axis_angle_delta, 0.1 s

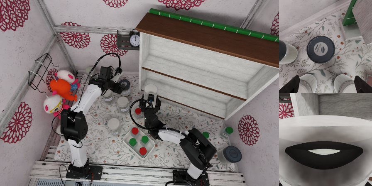R 409 -55 214, 100 -1 -4, -1 -100 0, 79. L 514 156 182, 56 -35 -75, -53 -85 1, 92. Camera -91 -3 982, 57 2 -82, 5 -100 1

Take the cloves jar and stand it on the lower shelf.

right position: 1.4 -0.7 -0.5; rotation: -0.23 0.35 -0.91 4.4; gripper: 6.6
left position: 1.9 0.2 -1.6; rotation: 0.23 -0.10 0.97 4.1; gripper: 9.3
